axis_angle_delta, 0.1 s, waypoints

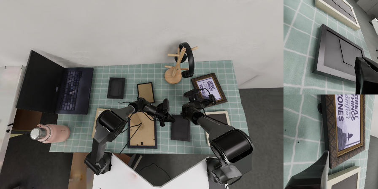R 346 -279 88, 40 -60 -69, 17 -70 70, 97. L 230 -95 65, -34 -84 -43, -83 5 56, 0. Camera 153 8 893, 27 10 -96, 4 -100 -9

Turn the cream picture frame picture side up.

right position: -1.0 -1.2 1.3; rotation: 0.79 0.52 -0.33 7.8; gripper: 9.7
left position: -0.1 -2.2 -0.1; rotation: 0.24 -0.13 -0.96 3.7
